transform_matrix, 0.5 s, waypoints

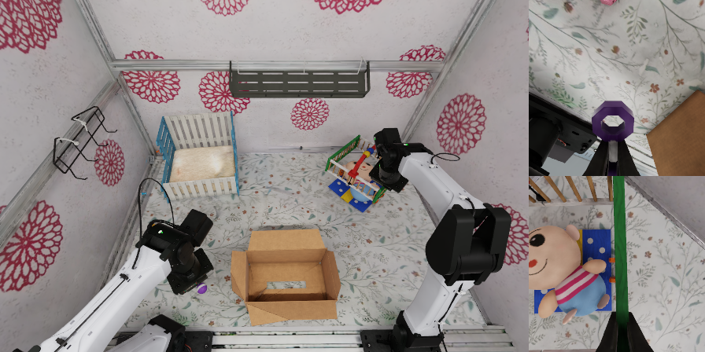R 436 -358 160, 31 -39 -87, -74 -68 4, 9. L 140 241 124, 0 -1 -100, 59 -80 1, 9. Camera -57 52 803, 64 1 -77, -1 -100 -1
right matrix: 0.602 -0.735 0.312 0.436 -0.624 -0.677 -0.390 -0.358 0.498 0.040 -0.866 0.160; gripper: 0.009
left matrix: 0.804 0.594 0.004 0.140 0.594 -0.804 -0.007 0.241 -0.001 0.008 -1.000 0.124; gripper: 0.009

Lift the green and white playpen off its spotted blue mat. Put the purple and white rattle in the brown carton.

right matrix: 0.576 -0.742 0.342 0.431 -0.623 -0.670 -0.403 -0.360 0.528 0.019 -0.849 0.198; gripper: 0.000
left matrix: 0.800 0.600 -0.011 0.134 0.600 -0.800 -0.002 0.245 -0.009 -0.005 -1.000 0.138; gripper: 0.000
